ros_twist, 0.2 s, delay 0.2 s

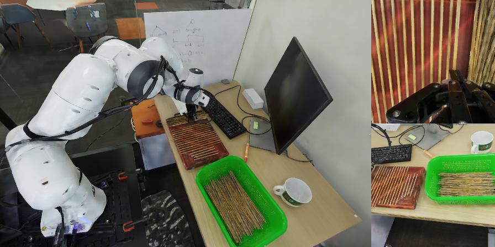R 552 361 78, -3 -1 -100, -7 100 -1, 3. Camera 249 -327 875, 25 62 -74, 95 -31 6

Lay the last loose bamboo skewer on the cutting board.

twist: {linear: {x: 0.001, y: 0.005, z: -0.027}, angular: {x: -0.02, y: -0.03, z: -0.02}}
gripper: {position: 0.000}
